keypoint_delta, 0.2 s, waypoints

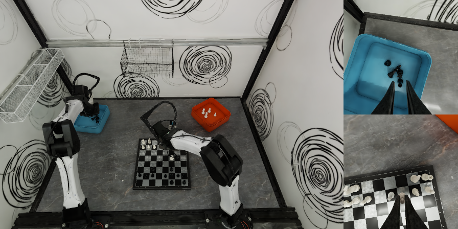R -3 832 488, 6 87 49, 99 3 -16, 8. L -467 816 696, -10 87 48, 98 1 18, 23. Camera 896, 0 77 64, 100 0 0

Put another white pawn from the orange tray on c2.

R500500497510500501501498503 L495499504507498504498499503
